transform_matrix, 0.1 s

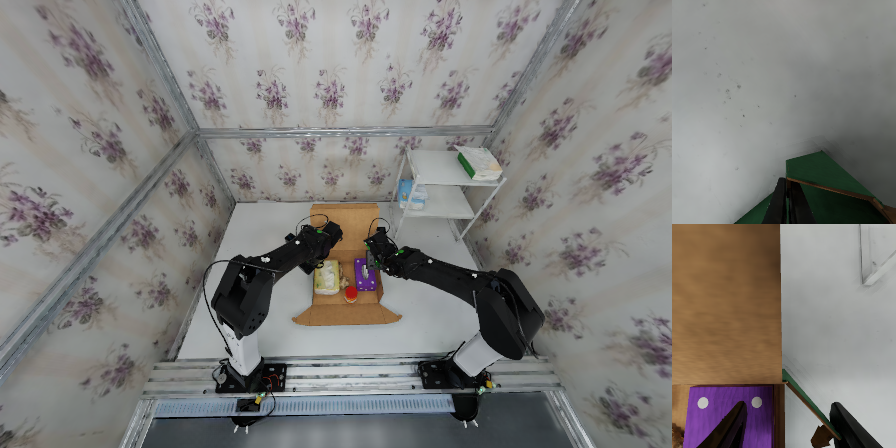R 363 -112 84, 59 -2 -80, -2 -100 2, 61. L 348 161 81, 30 34 -89, 79 -61 4, 3. Camera -56 59 788, 64 -1 -77, -2 -100 1
right matrix: 0.805 -0.016 0.593 0.363 -0.004 -1.000 -0.022 -0.112 0.593 0.015 -0.805 0.084; gripper: 0.061
left matrix: 0.532 0.790 0.304 0.348 0.715 -0.612 0.338 0.161 0.453 0.038 -0.890 0.081; gripper: 0.003

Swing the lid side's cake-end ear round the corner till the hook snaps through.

right matrix: 0.809 -0.005 0.588 0.352 -0.004 -1.000 -0.002 -0.096 0.588 -0.001 -0.809 0.085
left matrix: 0.532 0.790 0.305 0.348 0.716 -0.611 0.338 0.161 0.453 0.038 -0.891 0.081; gripper: 0.000
